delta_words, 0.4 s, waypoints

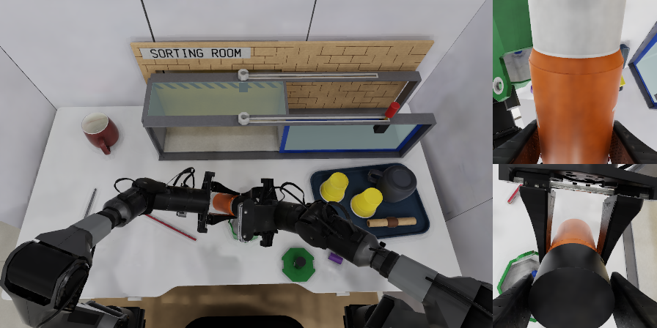R 7 700 235, -57 73 38, 1 -45 89, 55. L -30 743 258, 88 46 6, 13 -38 92, 50. Camera 868, 1 89 45, 100 -1 0

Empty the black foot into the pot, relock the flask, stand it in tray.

R left 11 down 12 away 8 tipaway 0 close 11 L right 0 tipaway 0 close 10
